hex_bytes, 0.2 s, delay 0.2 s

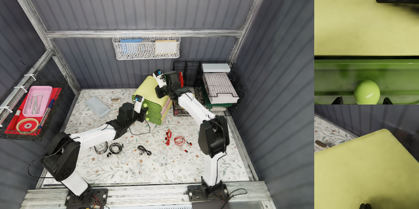R -2 635 638, -49 54 68, 81 -2 59, 0. L -83 694 535, 43 37 82, 89 1 -46, 40. Camera 877, 0 78 63, 100 0 0

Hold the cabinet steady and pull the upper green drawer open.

800800800800800800FFF7F87FD8018008008009AB
